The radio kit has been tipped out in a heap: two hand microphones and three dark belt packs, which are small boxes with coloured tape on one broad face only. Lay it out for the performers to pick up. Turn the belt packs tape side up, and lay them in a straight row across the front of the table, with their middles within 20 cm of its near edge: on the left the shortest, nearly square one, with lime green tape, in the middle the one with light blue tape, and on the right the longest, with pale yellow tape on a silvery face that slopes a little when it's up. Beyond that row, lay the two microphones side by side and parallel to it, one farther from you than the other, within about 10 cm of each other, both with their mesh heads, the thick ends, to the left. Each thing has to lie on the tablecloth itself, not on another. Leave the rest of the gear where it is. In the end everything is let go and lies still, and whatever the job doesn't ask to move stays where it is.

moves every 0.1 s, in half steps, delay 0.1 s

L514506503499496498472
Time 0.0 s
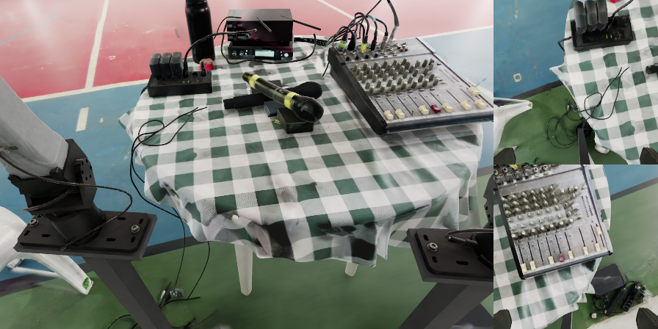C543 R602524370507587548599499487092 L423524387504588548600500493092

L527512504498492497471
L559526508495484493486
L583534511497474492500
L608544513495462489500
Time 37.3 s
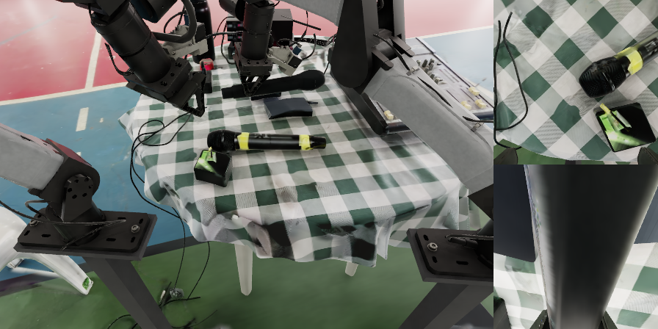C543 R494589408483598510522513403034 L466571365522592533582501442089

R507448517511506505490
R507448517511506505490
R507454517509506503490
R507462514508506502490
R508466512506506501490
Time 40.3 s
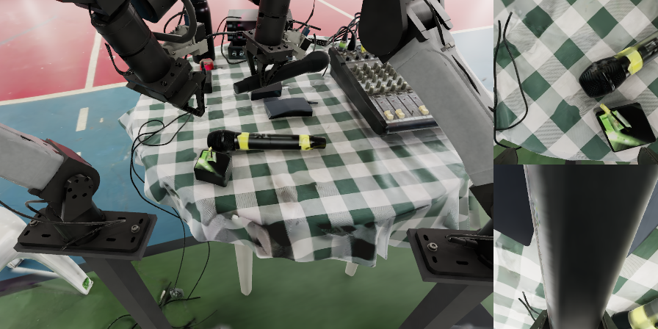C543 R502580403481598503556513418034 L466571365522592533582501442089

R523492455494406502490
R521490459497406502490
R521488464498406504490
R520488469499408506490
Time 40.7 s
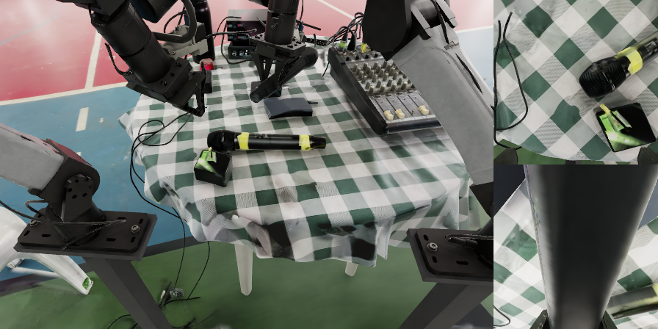C543 R509580396486599490585506448034 L466571365522592533582501442089

R520488472501408504490
R517488476502408506490
R520492476502408503490
R522494475503408501490
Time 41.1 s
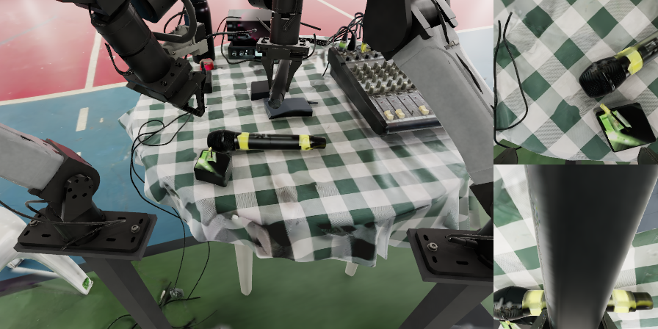C543 R513580392492598483599506489034 L466571365522592533582501442089

R524496474503408498490
R524500474502408496490
R522504475502408496490
R516508474503408498490
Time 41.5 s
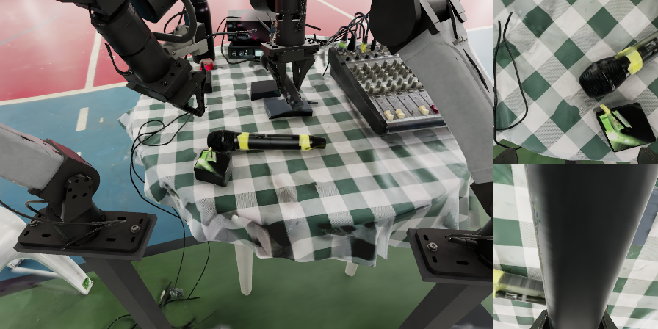C543 R519580390502598482595504530034 L466571365522592533582501442089

R510508476503408498490
R508508480504408499490
R509510482503408501490
R509512482502406499490
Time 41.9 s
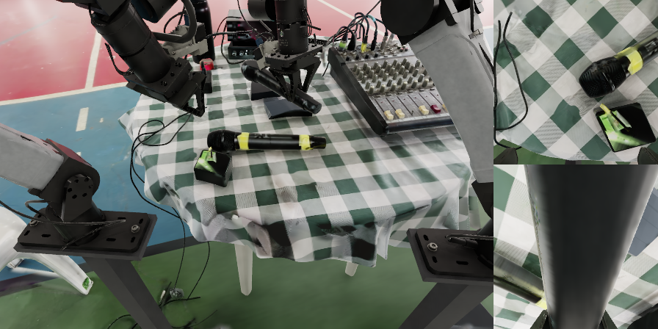C543 R523582388511599487574500567034 L466571365522592533582501442089

R509514482502408499490
R506518484502410499490
R505520482502412499490
R503530483500424500490
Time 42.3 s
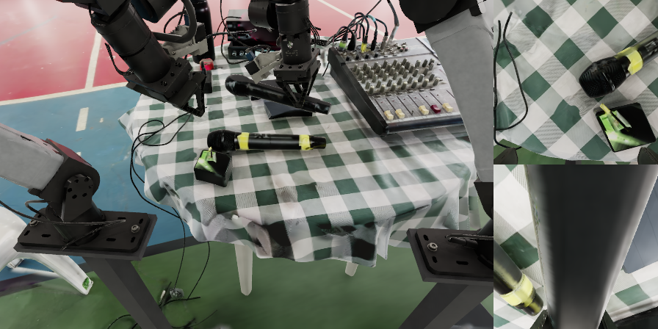C543 R525585387516599497539497592034 L466571365522592533582501442089

R502538482499436498490
R498548482497454499490
R495552479496468501490
R492546481494480502490
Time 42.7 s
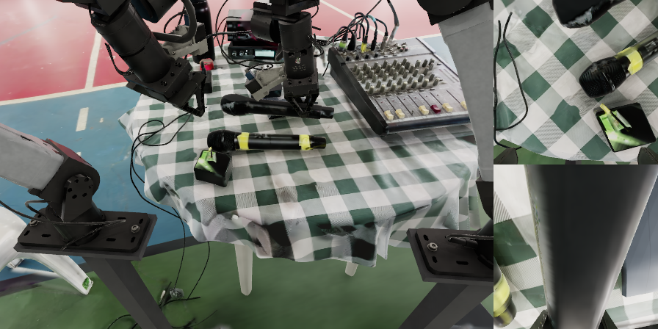C543 R527592388517599504512494599034 L466571365522592533582501442089

R489538481492488503490
R486528483493492505490
R488526482492494503490
R488524479492494503490
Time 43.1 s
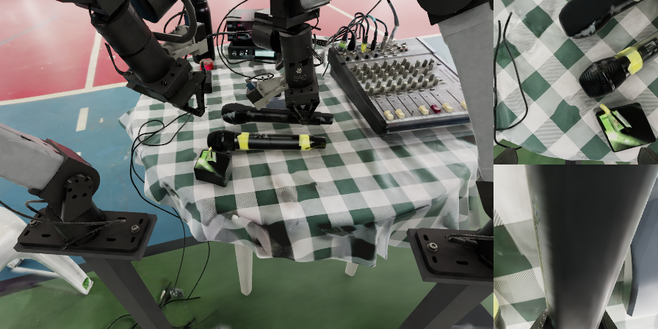C543 R527595388517598505508494599034 L466571365522592533582501442089

R489522481492494503490
R489522481492494503490
R489520481492494503490
R489520481492494503520
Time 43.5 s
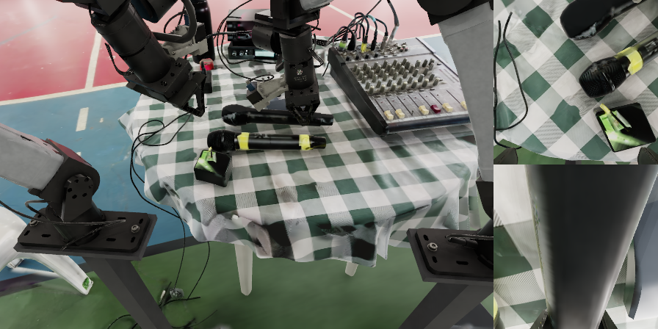C543 R527596388517598505507494600034 L466571365522592533582501442089

R490516482492496503520
R491512487494498502515
R497512488494500502500
R499510491
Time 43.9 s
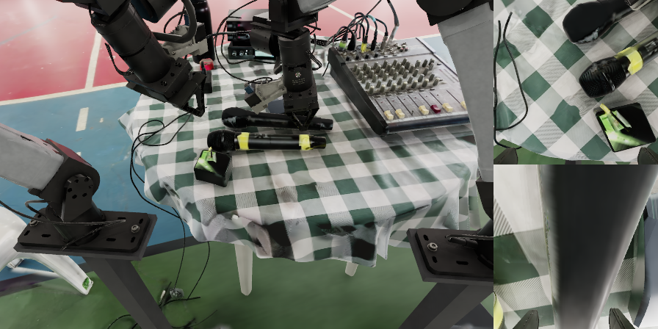C543 R526597386516599504505495600053 L466571365522592533582501442089

R501510494
R501508497
R503506498
R503506498
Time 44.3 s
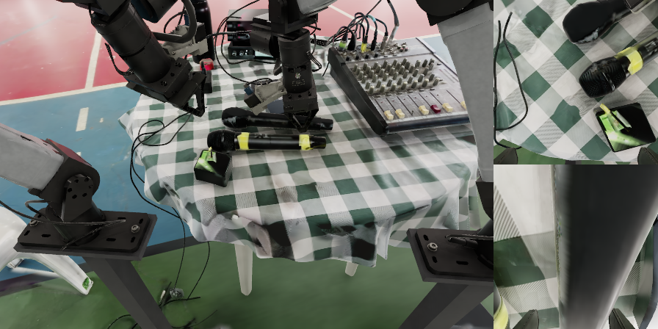C543 R526597386515599503505496600053 L466571365522592533582501442089

R502506499
R502506499
R502506499
R502504499
R502504499
R502504499
R502504499
R500504500
R500504500
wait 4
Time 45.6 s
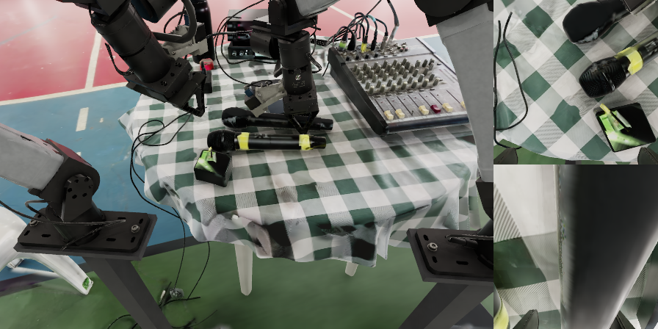C543 R526598385515599502505497600053 L466571365522592533582501442089

R500492500
R498484501
R498464501 L506498508500504500500
R493446505 L511498519500508500500
R487424509508498504500 L522496543502518499500
R485410513512496507500 L535490561502526496500
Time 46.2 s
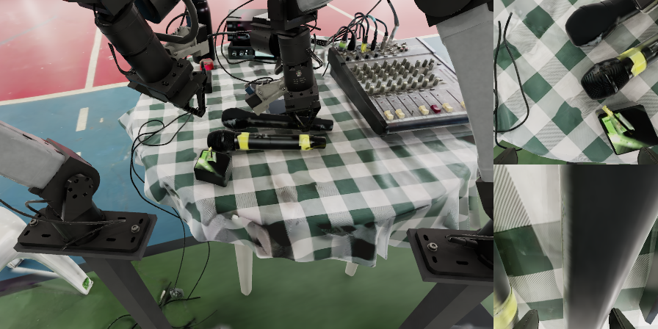C543 R526595384517598500505499600053 L466572367522592533581502442089

R486406515520490515500 L544488579502538496500
R487400521530484523500 L553488588502548496500
R495402521539476532500 L558488596503554493500
R504416517541470535500 L561488596503558493500
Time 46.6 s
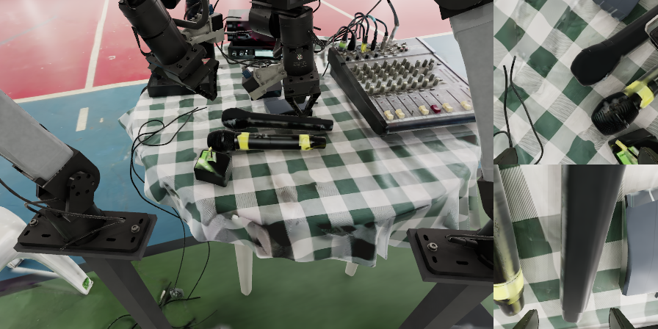C543 R524586386510599509501491600053 L472572382527592529572501431089

R512430511541464535500 L564488597503560493500
R516440509539460536500 L565488596503560493500
R518442509540460538500 L562490591503560493500
R515442507540458538500 L560490592502560492500
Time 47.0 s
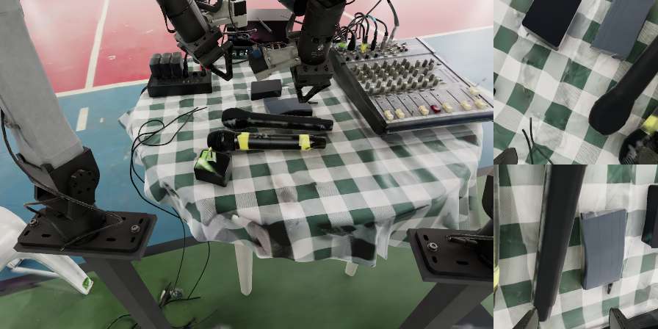C543 R523578390486593533489466593053 L481571401534591521552500415089

R509442503540456538500 L559490593502558492500
R507444503543454538500 L560492595503556491500
R506444501543454538500 L556502578503550491500
R505444497543454538500 L552510566503546491500
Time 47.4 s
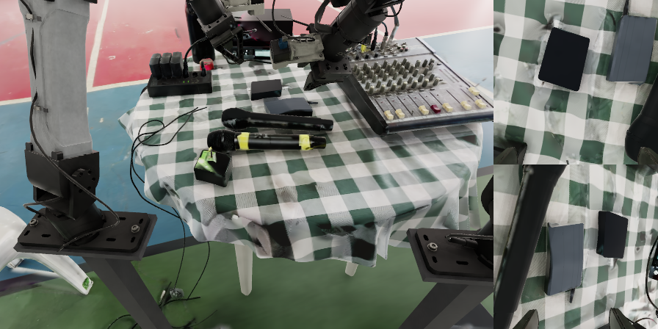C543 R525571393459577549483441579053 L490570419540591511528499404089

R502444496543452541500 L541518542502534492500
R500444493543452541500 L532526526502526492500
R499446491543452541500 L520524508498516494500
R497444485543450541500 L515520497497510495500
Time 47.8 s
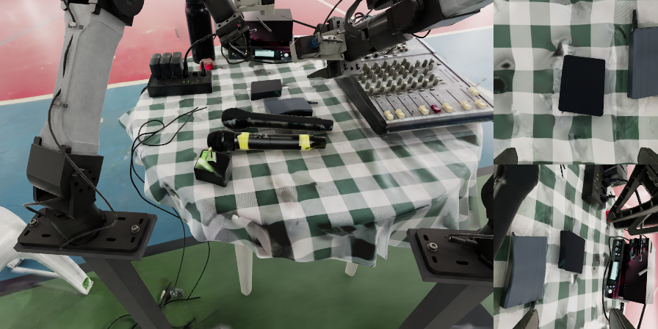C543 R526565397434551555485419557053 L495573427543590507513501401089

R497448485541450539500 L510512493495506496500
R499462484536450538500 L509510492495504496500
R499476481528454534500 L509508492495504496500
R501482480521458531500 L508510490495504496500
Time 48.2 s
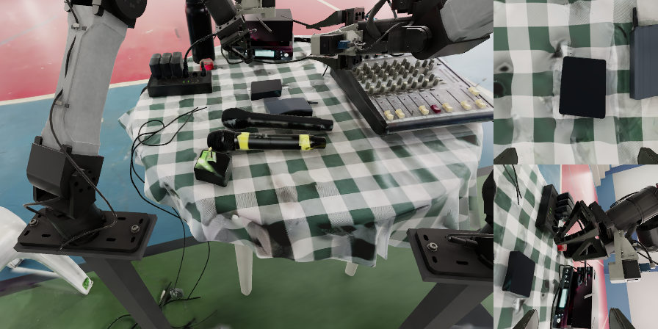C543 R526555399415518550496404528053 L495574428543590506511502401089

R501488480511468524500 L509510492495504496500
R504496481500476517500 L508510490495502496500
R504498485494484509500 L506510491495502496500
R506498491493492505500 L504510492
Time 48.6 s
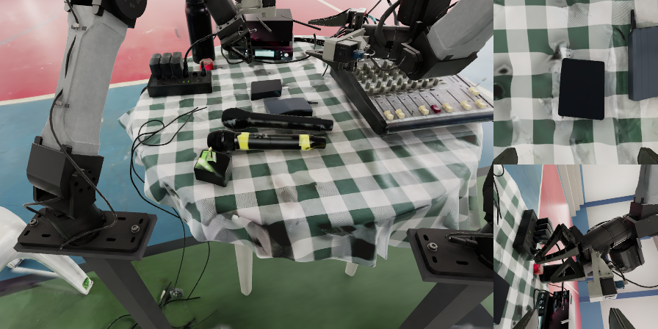C543 R525552398407502537504401516053 L496574427544589506510501401089

R508496497495496503500 L503510493
R508494502 L501510494
R509494503 L501508497
R509492503 L500504500
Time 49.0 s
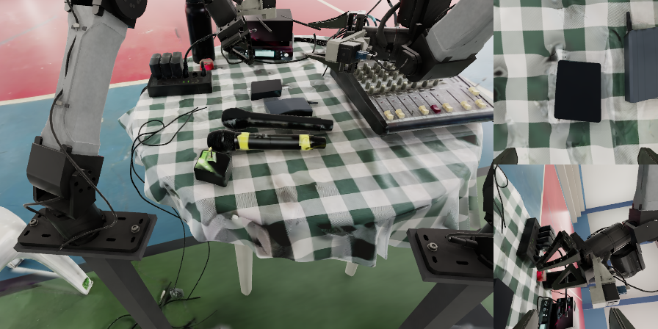C543 R525553397406501533505402518053 L496575427545589504510499400089

R507492503
R504492502
R503494501
R503494501
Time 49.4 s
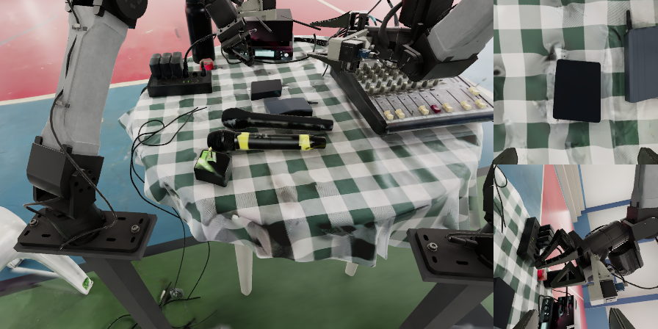C543 R526553397406501534506402519053 L496576426545589503510499400089

R500494500
R500494500
R500494500
R500494500
R500494500
R500494500
R500494500
R500494500
R500496500
R500496500
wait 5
L501508502
L504516502500504500500
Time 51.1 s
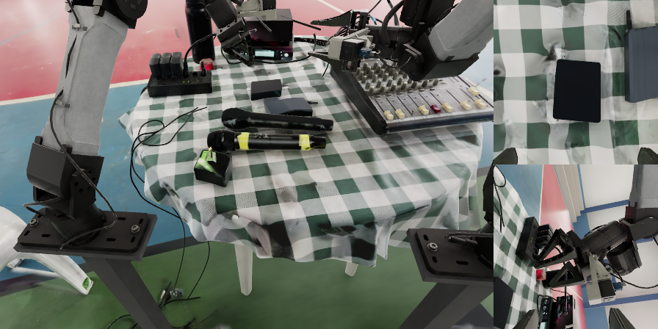C543 R526552397406501534506402519053 L496576427545589504510499400089

L507538500
L512558499498508501500
L514578495497508502500
L517596486493508505500
